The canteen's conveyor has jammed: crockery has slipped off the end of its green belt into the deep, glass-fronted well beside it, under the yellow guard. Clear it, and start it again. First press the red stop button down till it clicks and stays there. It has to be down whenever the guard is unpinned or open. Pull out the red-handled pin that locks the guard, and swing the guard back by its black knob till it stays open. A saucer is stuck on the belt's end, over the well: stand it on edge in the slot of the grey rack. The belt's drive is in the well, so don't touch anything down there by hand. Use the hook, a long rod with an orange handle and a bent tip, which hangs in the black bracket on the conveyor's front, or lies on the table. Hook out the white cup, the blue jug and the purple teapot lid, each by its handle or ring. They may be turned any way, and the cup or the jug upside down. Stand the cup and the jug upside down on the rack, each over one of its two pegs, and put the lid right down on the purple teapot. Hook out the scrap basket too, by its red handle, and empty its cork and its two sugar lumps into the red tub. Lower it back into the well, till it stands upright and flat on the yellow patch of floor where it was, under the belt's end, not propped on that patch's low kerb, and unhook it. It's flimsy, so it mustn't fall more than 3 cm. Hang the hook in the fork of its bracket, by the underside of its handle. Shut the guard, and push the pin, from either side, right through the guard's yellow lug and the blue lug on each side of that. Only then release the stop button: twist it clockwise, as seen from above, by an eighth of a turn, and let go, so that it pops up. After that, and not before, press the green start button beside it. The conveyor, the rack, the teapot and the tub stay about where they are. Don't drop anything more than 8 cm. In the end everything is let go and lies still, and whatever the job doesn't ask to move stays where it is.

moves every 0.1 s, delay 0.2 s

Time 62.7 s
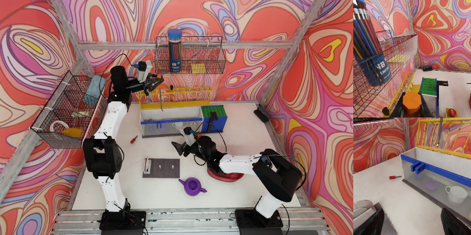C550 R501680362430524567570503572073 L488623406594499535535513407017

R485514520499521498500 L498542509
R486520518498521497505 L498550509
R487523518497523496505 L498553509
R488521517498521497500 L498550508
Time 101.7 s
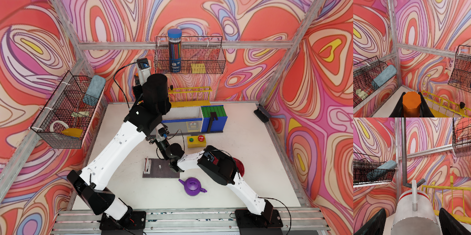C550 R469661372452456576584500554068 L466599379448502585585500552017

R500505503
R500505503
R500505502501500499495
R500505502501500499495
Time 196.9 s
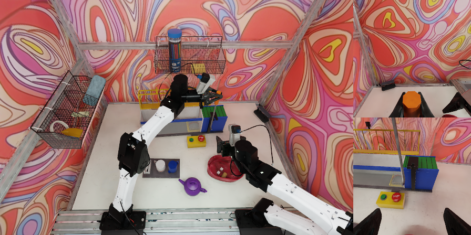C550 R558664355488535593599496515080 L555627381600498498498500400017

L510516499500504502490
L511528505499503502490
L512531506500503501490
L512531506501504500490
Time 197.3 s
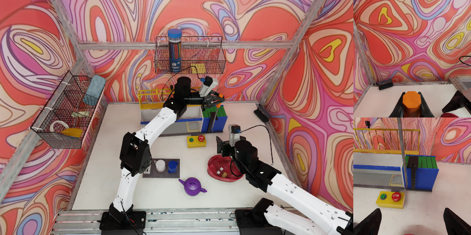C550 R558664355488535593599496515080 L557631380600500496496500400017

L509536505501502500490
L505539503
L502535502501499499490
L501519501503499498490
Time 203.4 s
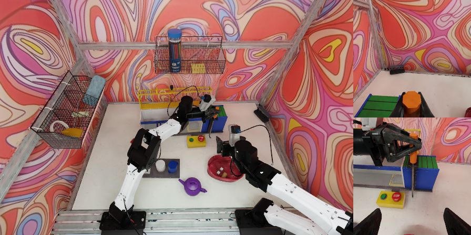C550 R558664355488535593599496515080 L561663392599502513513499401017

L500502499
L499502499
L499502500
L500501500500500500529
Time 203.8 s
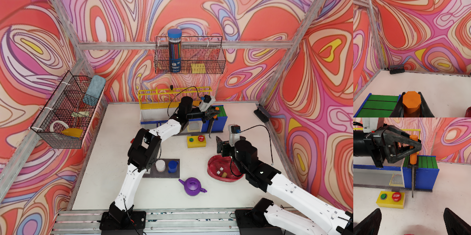C550 R558664355488535593599496515080 L561664392599502513513499401017

L500499500500500500529
L500499500500500500523
hold
hold
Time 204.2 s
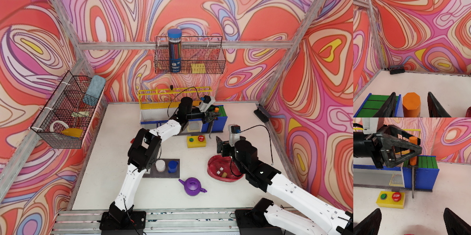C550 R558664355488535593599496515080 L561664392599501513513500401044

hold
L488501499
L476501498
L464500495
L456486494502499499500
L451467491506495496500
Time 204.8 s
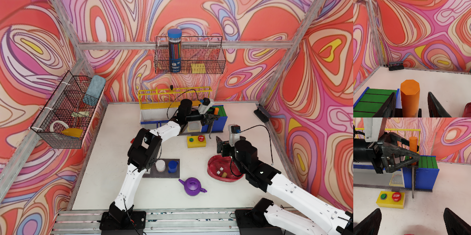C550 R558664355488535593599496515080 L559670391599505513513496401045

L451462486507491496500
L453464483507489496500
L467468489507491496500
L465472499506487497500
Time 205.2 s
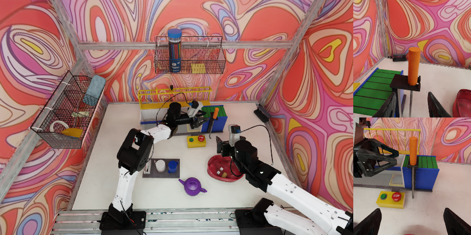C550 R558664355488535593599496515080 L544671388598507519519494402045

L460476504504483498500
L460481503503483499500
L458476510504480498500
L458473515505478498500
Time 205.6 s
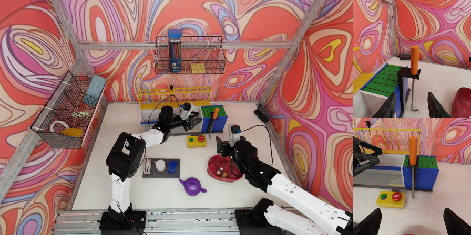C550 R558664355488535593599496515080 L534669386595506530531495405045

L454477519504475499500
L452478521503473499500
L451478522502472499500
L451480521502471499500
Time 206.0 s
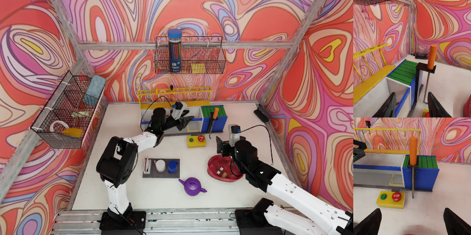C550 R558664355488535593599496515080 L522667390587507549550497413045

L450482521501471499500
L449484521500471499500
L448485521499471500500
L447486520499470500500
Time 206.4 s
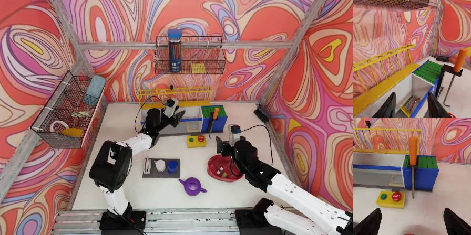C550 R558664355488535593599496515080 L510664397571506570571498429045

L447486518499470499496
L446487517499470499500
L445487517499470499500
L445486517499470499500
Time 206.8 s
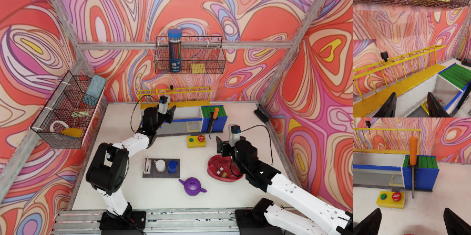C550 R558664355488535593599496515080 L497663404549508587587499451043

L451482522500471499500
L459477525502472498500
L470477522503479498500
L480489521501483498500
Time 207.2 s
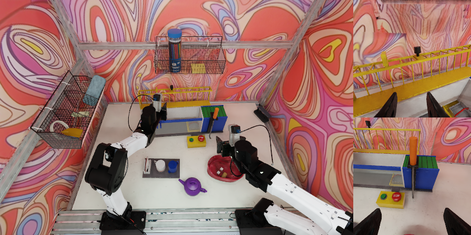C550 R558664355488535593599496515080 L484663409524511596597501476041

L486499519498486499500
L491498520498488499500
L493495517499490498500
L494493513500492498500
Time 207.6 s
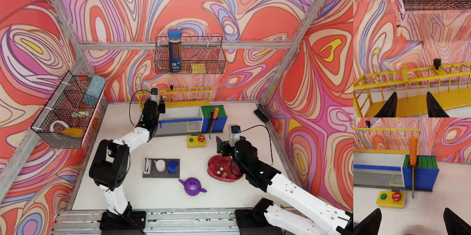C550 R558664355488535593599496515080 L478660415509509599600501491041

L496493510500493498500
L497494510500494498500
L498494510500494498500
L498494510500494498500
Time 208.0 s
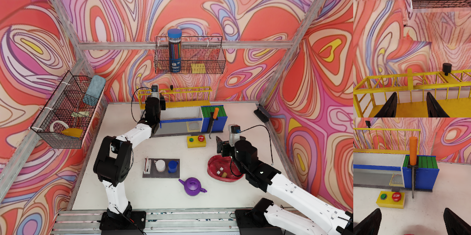C550 R558664355488535593599496515080 L477660420500510599600501500041

L498495507500496498500
L498495505500497498500
L498495502
L499494502
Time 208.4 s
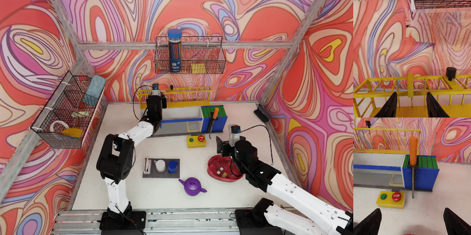C550 R558664355488535593599496515080 L477660422496511599600501504041

L499494502
L499494502
L500494502
L500497501
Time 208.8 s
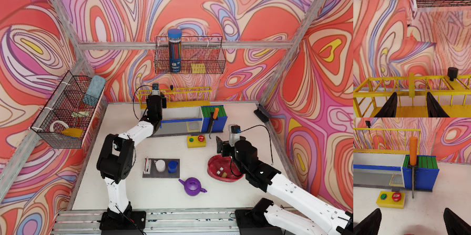C550 R558664355488535593599496515080 L476659423495511599600501505041

hold
hold
hold
hold
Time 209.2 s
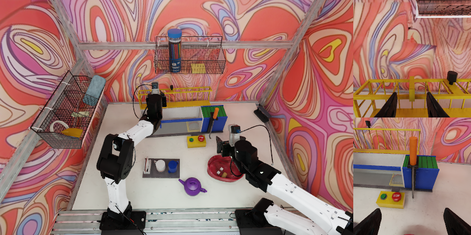C550 R558664355488535593599496515080 L476658423494510599600499506041

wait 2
L498500510501500500495
L496501520501500500495
L496502529501500500495
L495503530500501501495
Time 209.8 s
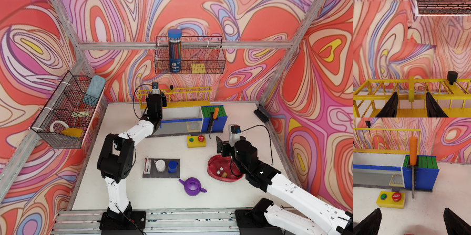C550 R558664355488535593599496515080 L477658424494510599600499506038

L494502520499501501495
L496501510
L498500502499502501495
L499499501500502500495
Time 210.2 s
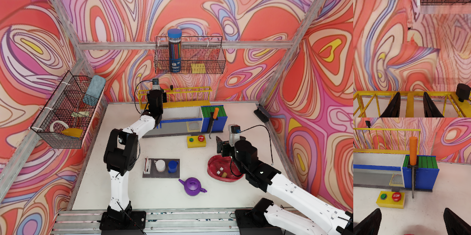C550 R558664355488535593599496515080 L476659433493510599600499507032

L499498501500501500495
L499498501500501500495
L498498501500501500495
L498498501501501500495
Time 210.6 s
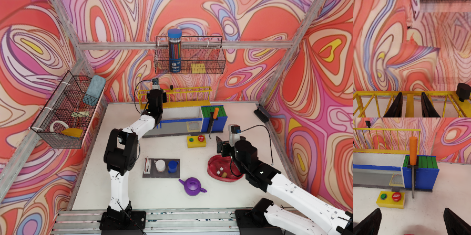C550 R558664355488535593599496515080 L476660433493510599600499507027

L498498500501500500495
L499498500501500500495
L501498499501500500495
L501498499501500500495
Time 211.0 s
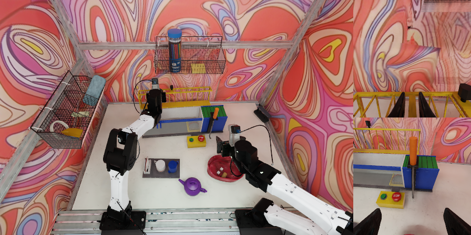C550 R558664355488535593599496515080 L475660433494511599600499506019

L501498499501500500495
L501498499501500500495
L500499499500500500495
L501499499500500501495
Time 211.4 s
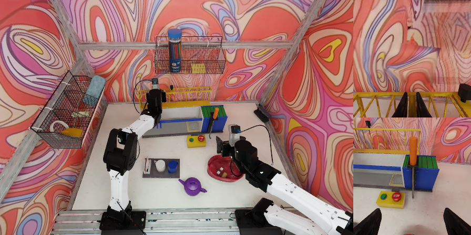C550 R558664355488535593599496515080 L475660433494510599600499506012

L500500499500500501495
L500500499500500501495
L500500499500500501495
L500500499500500501508
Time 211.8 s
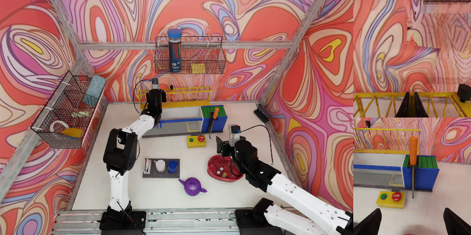C550 R558664355488535593599496515080 L476659433495510599600499506008

L503498485
L505495470
L504496457
L503499451497499500500
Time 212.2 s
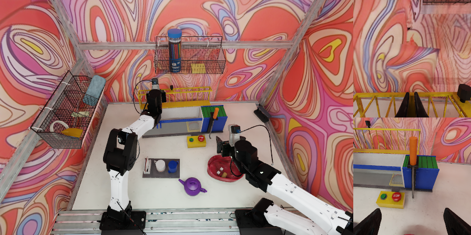C550 R558664355488535593599496515080 L476659433495509599600499506008

L504505452497499500500
L503510454
L503515456
L503519457
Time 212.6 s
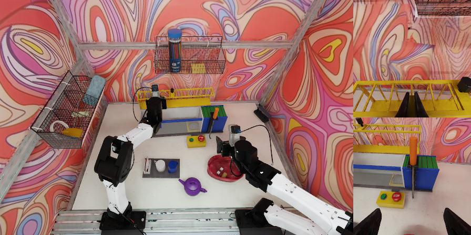C550 R558664355488535593599496515080 L477658418495509599600499506008

L503524460
L503528461497500500500
L502532465
L502535468
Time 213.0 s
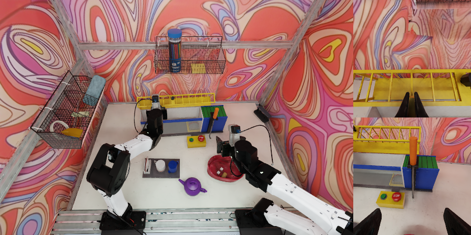C550 R558664355488535593599496515080 L478664405494509599600499506008

L502538473
L501539477
L501535483
L501532488
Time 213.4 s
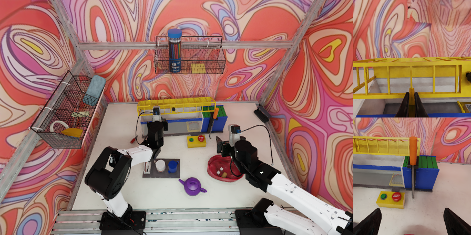C550 R558664355488535593599496515080 L478674396495511599600500505008

L500530490
L500532491
L500527493497499500500
L500520494496499500500
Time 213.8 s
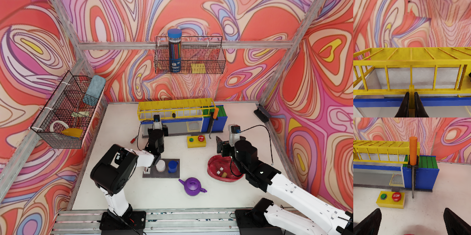C550 R558664355488535593599496515080 L478682392495509600600499505008

L500515496496499500527
L500515496496500500527
L500514496496500500516
L499514497496499500500
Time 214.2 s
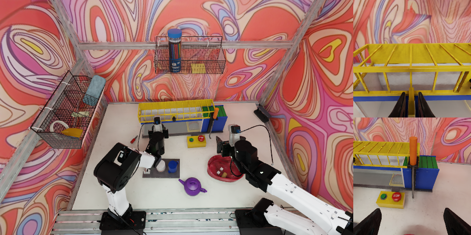C550 R558664355488535593599496515080 L479685391495508600600499505026

L499511498497499500500
L499509499
L499505485
L500501471498500500500
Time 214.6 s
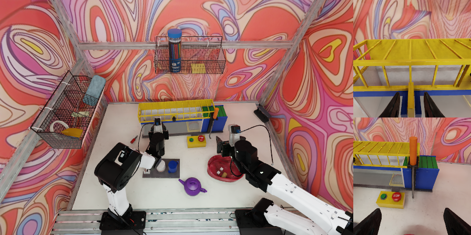C550 R558664355488535593599496515080 L479687391495510599600500505034

L488503468496504500500
L475497475497507499500
L466499483496509498500
L465507491494513499505
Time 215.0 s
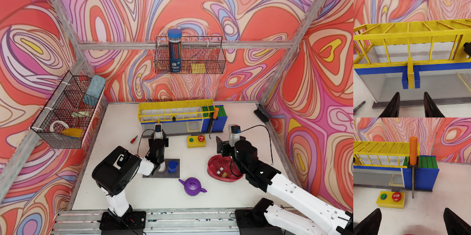C550 R558664355488535593599496515080 L478693382497517598600503503034

L471513495492517500505
L476512498492519501500
L479512501492521501500
L481511504492522502500
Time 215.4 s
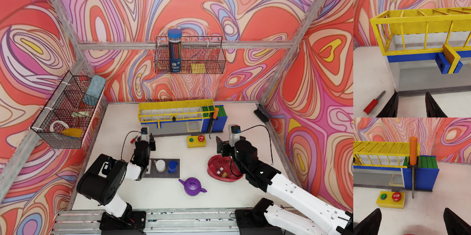C550 R558664355488535593599496515080 L461698379501526597600502498038

L482511505493522502500
L482511507493523502505
L482511510493524502505
L483510510494523502500
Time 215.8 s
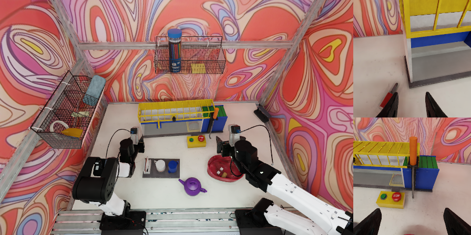C550 R558664355488535593599496515080 L449704379512537592599501486039

L493506506496519502500
L497505504497518501500
L497503503498516501500
L491502505498513501500
